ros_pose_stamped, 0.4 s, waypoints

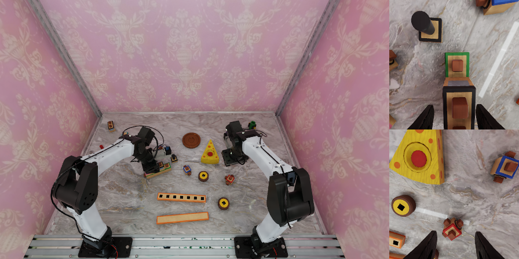R 329 -218 107, 19 7 -98, 26 -97 -2, 50. L 332 144 57, 10 -25 -96, -93 -38 1, 53. Camera -114 -57 872, 64 1 -77, 0 -100 -1
right_pose: {position: {x: 0.3288, y: -0.2181, z: 0.1068}, orientation: {x: -0.987, y: -0.128, z: -0.099, w: 0.021}}
right_gripper: {position: 0.0500}
left_pose: {position: {x: 0.3320, y: 0.1435, z: 0.0571}, orientation: {x: 0.823, y: -0.552, z: 0.110, w: 0.078}}
left_gripper: {position: 0.0529}

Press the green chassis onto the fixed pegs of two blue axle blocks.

right_pose: {position: {x: 0.3291, y: -0.2180, z: 0.1072}, orientation: {x: -0.987, y: -0.128, z: -0.099, w: 0.022}}
right_gripper: {position: 0.0512}
left_pose: {position: {x: 0.3305, y: 0.1409, z: 0.0447}, orientation: {x: 0.824, y: -0.549, z: 0.117, w: 0.079}}
left_gripper: {position: 0.0536}
